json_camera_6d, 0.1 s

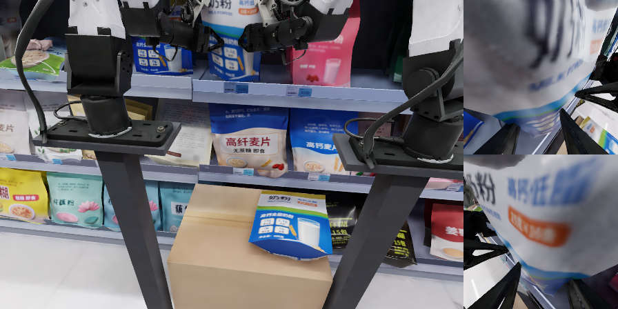R 53 -312 711, -52 -24 82, 85 -25 46, 60. L -51 -318 723, 73 -13 67, 66 39 -65, 54. Camera 282, 1 -83 -56
{"right": {"position": [0.053, -0.312, 0.711], "rotation": [-0.098, -0.939, -0.331, 0.851, -0.252, 0.461], "gripper": 0.060}, "left": {"position": [-0.051, -0.318, 0.723], "rotation": [0.176, -0.913, -0.369, 0.656, 0.388, -0.647], "gripper": 0.054}}

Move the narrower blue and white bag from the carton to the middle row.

{"right": {"position": [0.014, -0.347, 0.707], "rotation": [-0.086, -0.909, -0.408, 0.756, -0.326, 0.567], "gripper": 0.055}, "left": {"position": [-0.007, -0.336, 0.724], "rotation": [0.156, -0.902, -0.403, 0.521, 0.422, -0.742], "gripper": 0.049}}
